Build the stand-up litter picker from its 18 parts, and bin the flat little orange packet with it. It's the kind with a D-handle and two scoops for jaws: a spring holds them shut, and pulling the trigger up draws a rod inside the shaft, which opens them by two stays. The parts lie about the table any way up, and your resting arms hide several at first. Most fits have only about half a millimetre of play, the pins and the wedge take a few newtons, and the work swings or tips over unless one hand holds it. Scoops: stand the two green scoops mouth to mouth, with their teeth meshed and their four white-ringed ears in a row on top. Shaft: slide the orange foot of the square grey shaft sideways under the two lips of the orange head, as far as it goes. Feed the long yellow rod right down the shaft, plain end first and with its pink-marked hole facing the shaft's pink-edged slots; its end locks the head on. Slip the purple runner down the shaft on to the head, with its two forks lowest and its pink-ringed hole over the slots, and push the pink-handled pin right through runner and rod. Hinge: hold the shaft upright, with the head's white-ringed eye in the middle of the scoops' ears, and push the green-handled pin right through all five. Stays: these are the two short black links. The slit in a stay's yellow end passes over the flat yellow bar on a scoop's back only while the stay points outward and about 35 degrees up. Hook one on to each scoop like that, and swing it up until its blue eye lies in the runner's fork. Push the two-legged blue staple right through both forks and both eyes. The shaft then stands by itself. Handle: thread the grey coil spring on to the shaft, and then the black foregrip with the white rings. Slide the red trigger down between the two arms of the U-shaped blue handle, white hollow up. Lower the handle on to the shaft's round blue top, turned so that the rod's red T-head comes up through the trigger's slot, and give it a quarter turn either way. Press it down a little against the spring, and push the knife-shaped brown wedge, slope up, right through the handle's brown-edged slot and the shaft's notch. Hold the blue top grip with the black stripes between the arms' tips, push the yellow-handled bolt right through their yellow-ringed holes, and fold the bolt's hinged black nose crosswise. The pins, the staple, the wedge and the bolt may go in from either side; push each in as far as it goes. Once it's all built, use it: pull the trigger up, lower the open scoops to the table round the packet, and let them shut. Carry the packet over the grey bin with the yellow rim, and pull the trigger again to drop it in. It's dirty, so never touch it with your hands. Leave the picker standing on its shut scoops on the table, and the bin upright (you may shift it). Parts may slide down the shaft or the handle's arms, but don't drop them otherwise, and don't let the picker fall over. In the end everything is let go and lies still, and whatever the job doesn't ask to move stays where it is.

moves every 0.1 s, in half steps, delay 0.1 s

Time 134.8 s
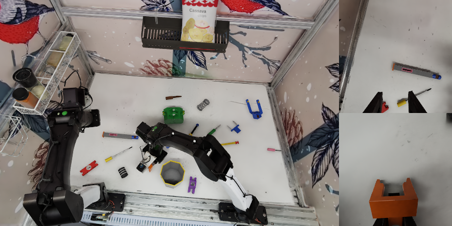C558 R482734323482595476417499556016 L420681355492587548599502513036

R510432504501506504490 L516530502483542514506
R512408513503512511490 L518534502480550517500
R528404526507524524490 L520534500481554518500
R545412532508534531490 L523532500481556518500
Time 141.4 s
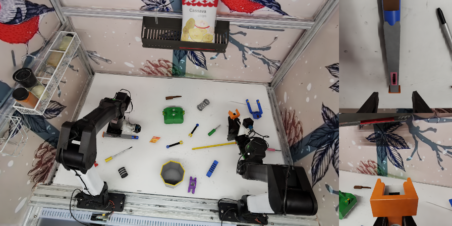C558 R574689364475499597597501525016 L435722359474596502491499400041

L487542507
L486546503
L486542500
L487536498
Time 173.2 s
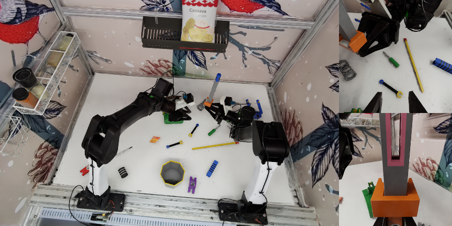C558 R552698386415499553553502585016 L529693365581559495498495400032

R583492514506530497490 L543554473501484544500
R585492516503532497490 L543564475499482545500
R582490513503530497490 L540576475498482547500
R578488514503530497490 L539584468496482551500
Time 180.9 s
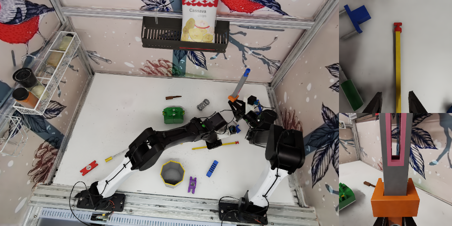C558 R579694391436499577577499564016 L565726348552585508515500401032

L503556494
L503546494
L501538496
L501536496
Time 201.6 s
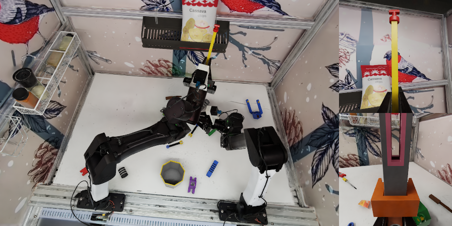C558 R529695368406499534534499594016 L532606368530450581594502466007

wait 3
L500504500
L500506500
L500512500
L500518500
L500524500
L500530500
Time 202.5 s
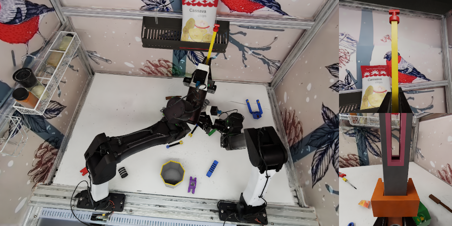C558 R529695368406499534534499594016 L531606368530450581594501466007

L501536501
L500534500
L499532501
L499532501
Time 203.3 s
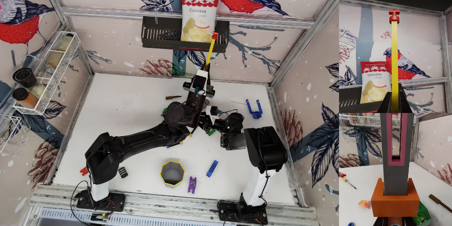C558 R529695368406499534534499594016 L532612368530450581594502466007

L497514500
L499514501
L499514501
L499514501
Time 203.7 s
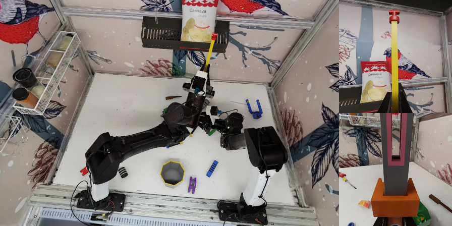C558 R529695368406499534534499594016 L532613368530450581594501466007

L499512501
L499508501
hold
hold
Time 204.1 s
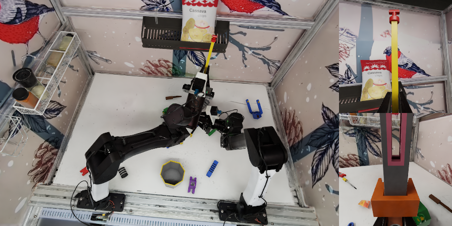C558 R529695368406499534534499594016 L532614368530450581594502466007

hold
hold
L500500500500500500516
L500500500500500500516
L500500500500500500513
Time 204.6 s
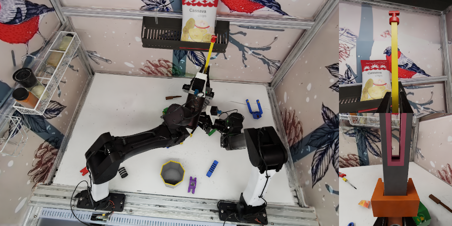C558 R529695368406499534534499594016 L532614368530450581594502466022

hold
hold
hold
hold
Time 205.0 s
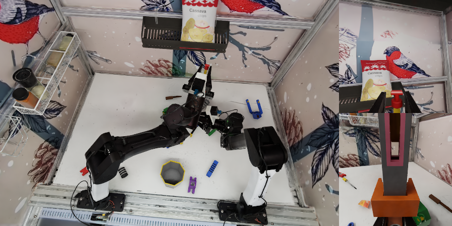C558 R529695368406499534534499594016 L532614368530450581594502466022

hold
hold
hold
hold
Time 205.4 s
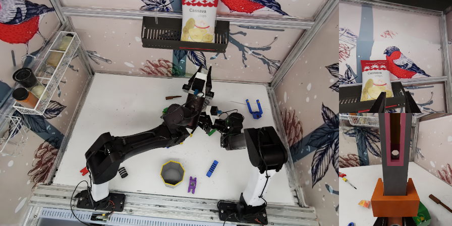C558 R529695368406499534534499594016 L532614368530450581594502466022

hold
L502520487491506511530
L502540476483512525530
L499552467475516535515
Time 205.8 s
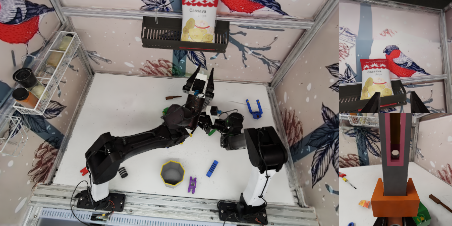C558 R529695368406499534534499594016 L533621368535456583593507465051

L492532455474520533500
L488522450473522529500
L491534453471522531500
L497554456468522536500
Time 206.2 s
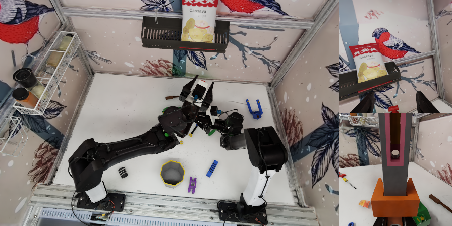C558 R529695368406499534534499594016 L531626362549474583587518455051

L501568458467522540500
L499572456465522542500
L497570453467522540500
L492566452467520540500
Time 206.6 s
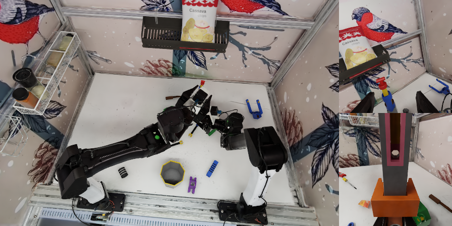C558 R529695368406499534534499594016 L532637357560499580577527442051

L488562450468520539500
L488556450468520539500
L485544450470520535500
L485532450470518532500
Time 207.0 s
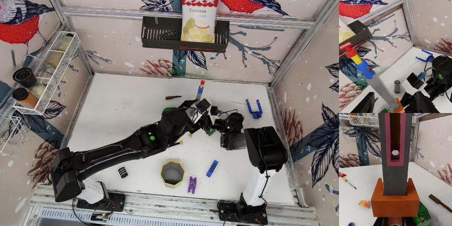C558 R529695368406499534534499594016 L532652351565528571563533429051

L484530449470518532500
L484530446471518533500
L486538447471520533500
L487552449470520538500
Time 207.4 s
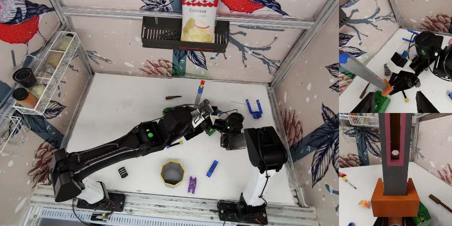C558 R529695368406499534534499594016 L530658344565549558549532419051

L490562452469520540500
L490564452469520543500
L488560450471520542500
L487558443472522540500
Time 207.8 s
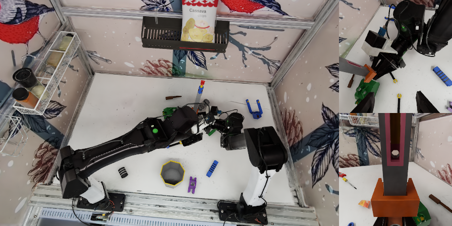C558 R529695368406499534534499594016 L530669338557571542535526410051

L486560439474522542500
L487562435479524539500
L490560432482524536500
L490548440487520529500
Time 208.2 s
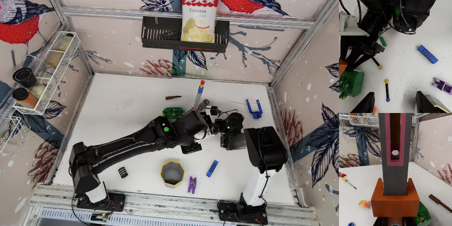C558 R529695368406499534534499594016 L529681328544586526519519404051

L494544442491520528500
L497544445492520527500
L500542448495520524500
L500546445494520525500
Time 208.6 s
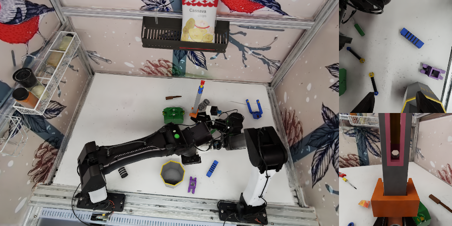C558 R529695368406499534534499594016 L529691319532593515506514401051

L500548445492520527500
L498546446494520525500
L498548446492520527500
L497544448494520525500
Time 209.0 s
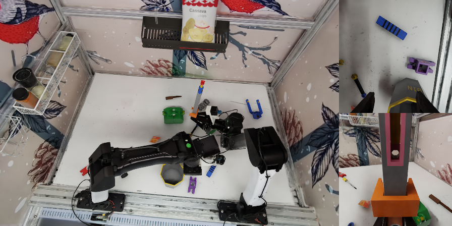C558 R529695368406499534534499594016 L529701310520598508494509401051

L498538452495518524500
L496524465495514518500
L495516472497512514500
L495510477498510513500
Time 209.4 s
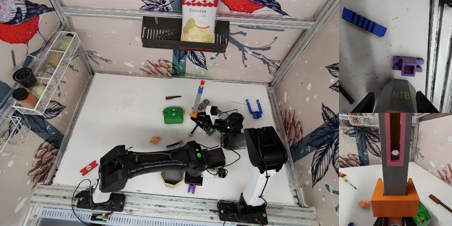C558 R529695368406499534534499594016 L529709303509600503485504401051

L498510477498510513500
L498510477498510513500
L496508482498508510500
L495504486498506510500
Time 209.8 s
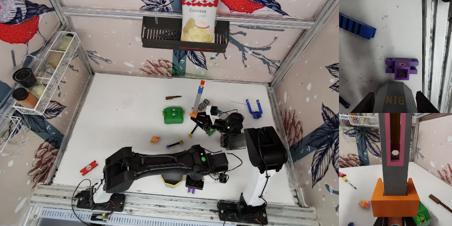C558 R529695368406499534534499594016 L530712300505600501481502402051

L495502486500506508500
L497502486500506508500
L496502484500506508500
L496498490498506507500
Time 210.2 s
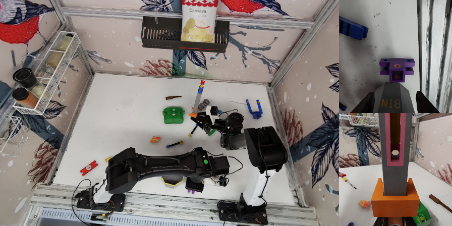C558 R529695368406499534534499594016 L530714298502600500479500402051

L496494493500504506500
L496490499
L496490499
L496490499
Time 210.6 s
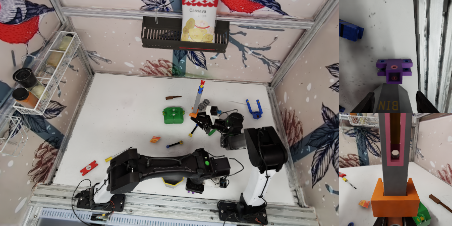C558 R529695368406499534534499594016 L530714298501600499478499402051

L496492499
L497492500
L497496500
hold
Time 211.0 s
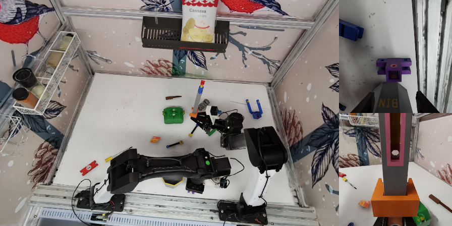C558 R529695368406499534534499594016 L530713297500600499478499403051

hold
hold
hold
hold
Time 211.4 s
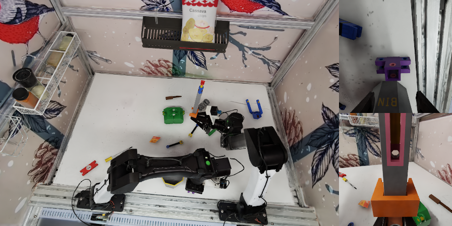C558 R529695368406499534534499594016 L529713297499600499478499403051

L506520503500498497500
L510540507
L508540506
L506548506500496500500
L504546507
L503544509
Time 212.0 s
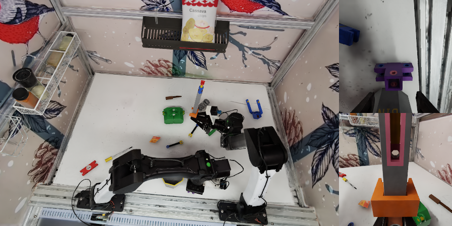C558 R529695368406499534534499594016 L530719297499600499477499403051

L501538507
L503532506
L501528504
L500528506
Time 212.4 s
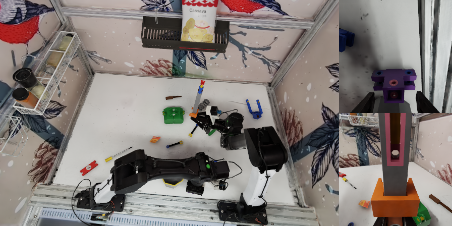C558 R529695368406499534534499594016 L531723297500600499477499403051

L497530506
L496530504
L496530504
L496522504
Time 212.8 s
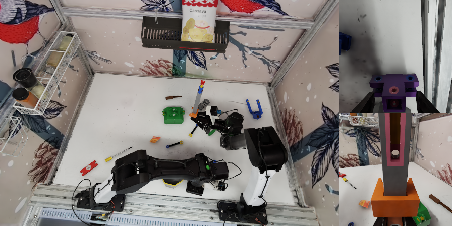C558 R529695368406499534534499594016 L531726297500600499477499403051

L497516506
L496512504
L496512504
L493512504
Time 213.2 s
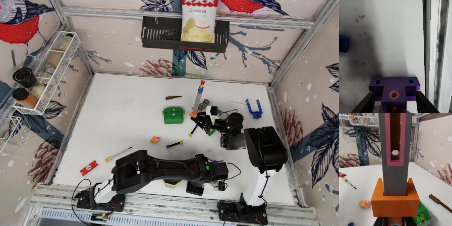C558 R529695368406499534534499594016 L531727297501600499477499403051

L493512504
L494508503
L499504501
hold
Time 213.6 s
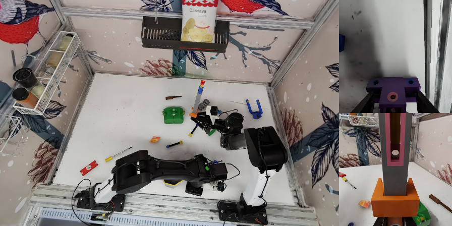C558 R529695368406499534534499594016 L531728297500600499477499403051

hold
hold
hold
L499500501500498500460
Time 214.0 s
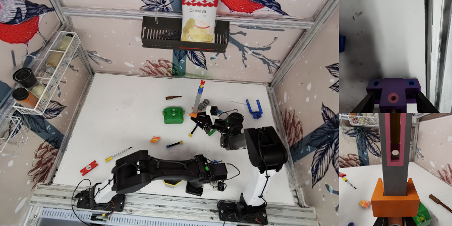C558 R529695368406499534534499594016 L531728297500600499478499402051

L499500501500498500460
L499500501500500500467
L497504500499500501472
L497504500499500501472
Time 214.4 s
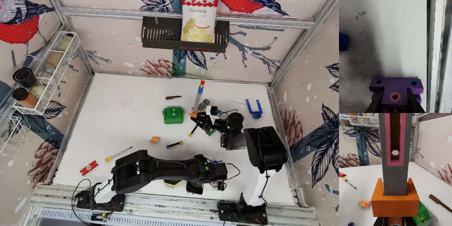C558 R529695368406499534534499594016 L531728298500600500479500402028

L497504500499500501472
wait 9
L496474499
L494446500
L505412514510506499490
L522380532521512493490
L540370550536520485490
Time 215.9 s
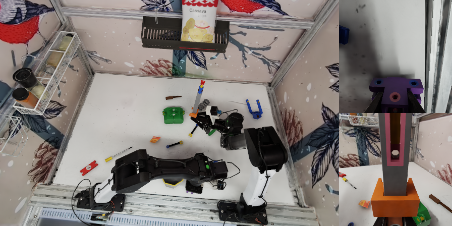C558 R529695368406499534534499594016 L531722299499600501478501402028

L538376560544526485490
L533386566550528488490
L535386569553530488490
L540384570555530486490
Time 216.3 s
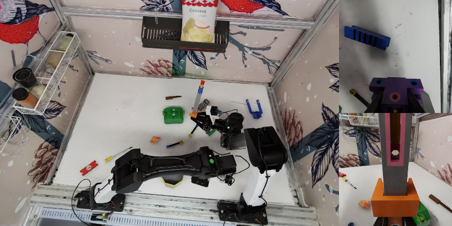C558 R529695368406499534534499594016 L538708308506598520468521407028

L541384572555530486490
L530390580554528487490
L524386588551528484490
L493412588536522485490
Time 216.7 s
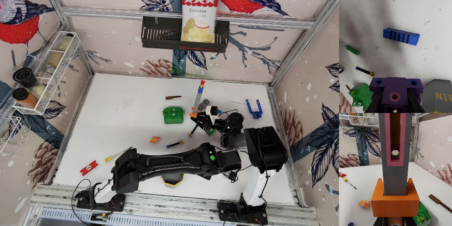C558 R529695368406499534534499594016 L542700318512592539456539419028

L467430581521516488490
L446446571509512489490
L471446545506510486490
L475458535500510486490
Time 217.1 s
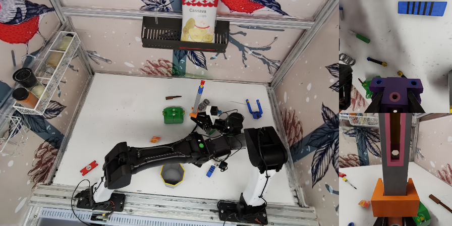C558 R529695368406499534534499594016 L532699331510590542452541422028

L472464532497510486490
L455474537495510489490
L468464533499508487490
L471462536497508486490
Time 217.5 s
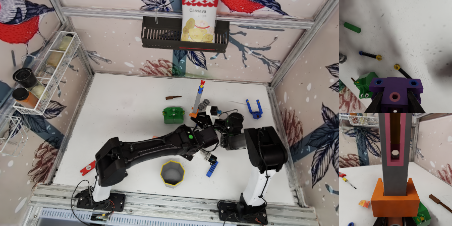C558 R529695368406499534534499594016 L522703337508593536451535420028

L471464533497510486490
L458474537495510489490
L468468530497508489490
L471468533499510487490
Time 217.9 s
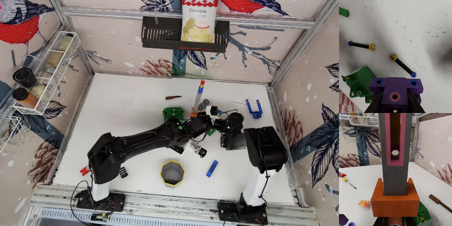C558 R529695368406499534534499594016 L514706343506595530451529418028

L468472533497512489490
L457478539496512490490
L470470535499510490490
L470472535499510490490
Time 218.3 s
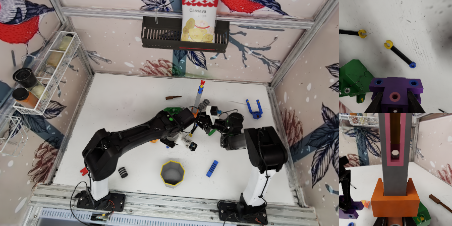C558 R529695368406499534534499594016 L504710349505597524450523416028

L468474533499512490490
L457482539495512491490
L465478533499510493490
L465480533499510493490
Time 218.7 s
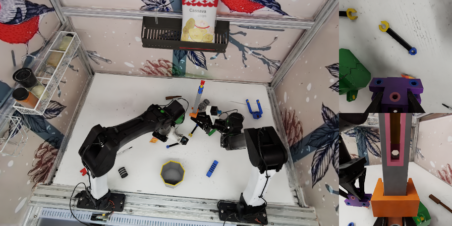C558 R529695368406499534534499594016 L496712355505598519450519416028

L463488530496512496490
L454496536492512497490
L463496530493510498490
L463502530492512500490
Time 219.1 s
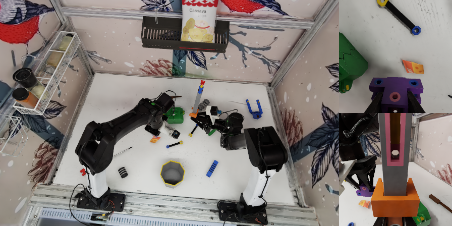C558 R529695368406499534534499594016 L487714361505599514449515415028

L464500532492514500490
L460496539493512498490
L450496548493510498490
L448498547492512500490
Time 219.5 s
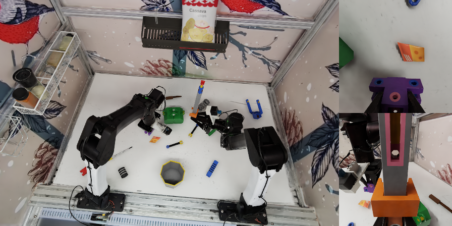C558 R529695368406499534534499594016 L478719367502600507448507415028

L457496542492512500490
L468504533493512498490
L480506525494512497490
L488506520497512497490
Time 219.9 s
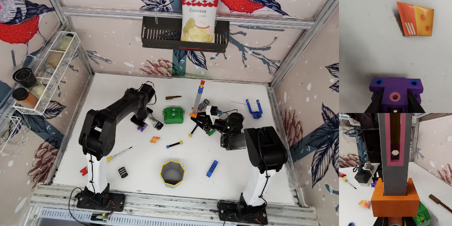C558 R529695368406499534534499594016 L469723372500600501447501415028

L495500518499510496490
L502490517501508496490
L510488516506506494490
L514488514506506494490
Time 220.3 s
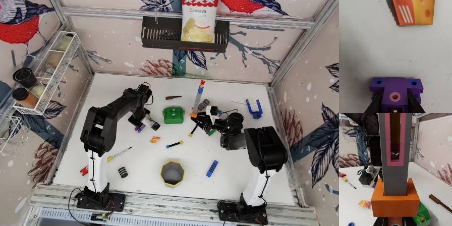C558 R529695368406499534534499594016 L466727373499600498445498417028

L515492513506506494490
L514498509506506494490
L513502507504504496490
L513504504503504494490
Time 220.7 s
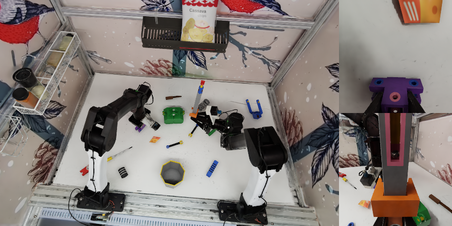C558 R529695368406499534534499594016 L467728374500600499444499417028

L511504503501504496490
L511504503
L510502502
L510502502
L510504502
L510502502
L510502502
L510502502
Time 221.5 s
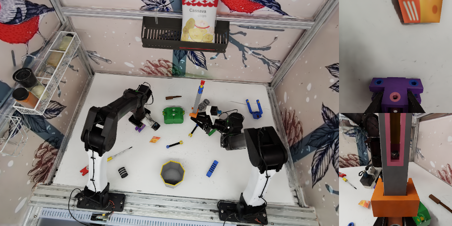C558 R529695368406499534534499594016 L467728374500600499444499417028

L510502502
L510502502
L508502500
L506502500
L504502501
L504502501
L504502501
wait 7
L503502500501500499516
L503502500501500499516
